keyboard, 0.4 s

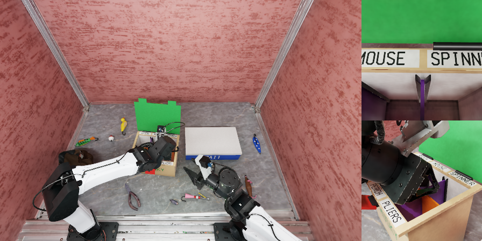R 43 684 326, -75 12 65, 66 0 75, 43. L -78 739 447, 9 66 75, 99 -1 -11, 25. Camera 892, 1 77 63, 100 -1 0

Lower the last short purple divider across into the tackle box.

R> d10 f30 s10 k8 q1 l13 x1 L> a2 r23 s5 j1
